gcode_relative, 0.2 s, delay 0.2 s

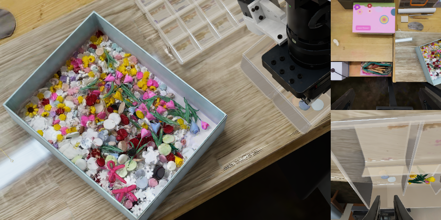R 219 -219 54, -26 -4 -96, 13 -99 1, 22. L 273 278 312, 46 2 -89, 2 -100 -1, 95. Camera 58 74 844, 27 -15 -95, -50 -87 0

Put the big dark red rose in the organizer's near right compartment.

T1 G91 G1 X15.9 Y26.5 Z2.4 A0.6 B-3.7 C1.8 S21.6
